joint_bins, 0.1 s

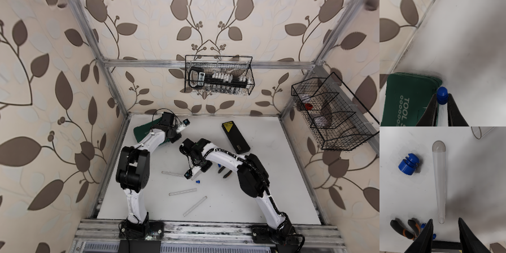R joints 49 134 110 -67 12 -84, 317 15 48, 17 -14 -98, 72 69 3, 35. L joints -13 113 85 -26 8 43, 489 168 119, 54 -26 -80, -76 -56 -33, 14. Camera -98 69 918, 63 3 -78, 2 -100 -1

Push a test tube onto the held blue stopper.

127 129 126 129 128 129 99 128 128 128 128 128 128 0
